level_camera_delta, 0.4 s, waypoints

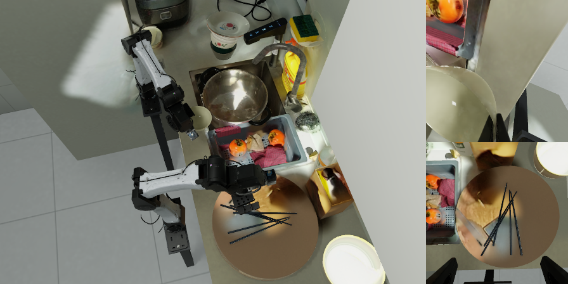R 104 1129 389, 46 88 10, 23 -1 -97, 95. L -129 1333 764, 22 96 15, -83 27 -50, 5. Camera 1440, -1 89 45, 100 1 0

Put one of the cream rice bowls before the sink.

L497520419502496494495
